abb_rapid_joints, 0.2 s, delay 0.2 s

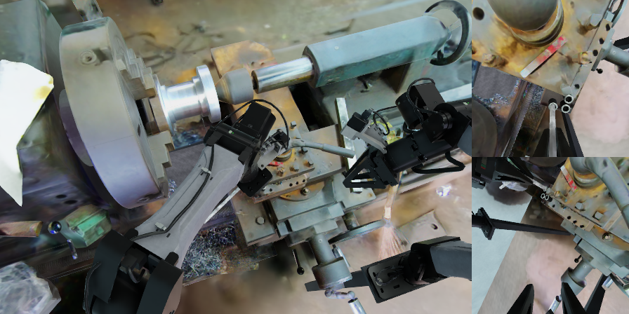R joints -5 75 55 -70 -44 -35, 213 -207 278, 5 70 -71, 51 -63 -59, 29. L joints -46 116 97 -58 7 20, 294 -16 217, 6 -22 -97, -92 -40 3, 7. Camera 67 93 893, 39 -12 -91, -30 -95 0
T_ROB_R: MoveAbsJ [-5.2,75.4,55.4,-70.4,-43.8,-34.7], vmax, fine, tool0;
T_ROB_R: g_MoveTo 29.2;
T_ROB_L: MoveAbsJ [-45.7,116.3,96.6,-57.9,6.9,19.5], vmax, fine, tool0;
T_ROB_L: g_MoveTo 7.3;

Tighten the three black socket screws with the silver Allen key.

T_ROB_R: g_MoveTo 29.9;
T_ROB_L: MoveAbsJ [-44.2,119.1,100.6,-63.2,9.8,65.2], vmax, fine, tool0;
T_ROB_L: g_MoveTo 0.0;
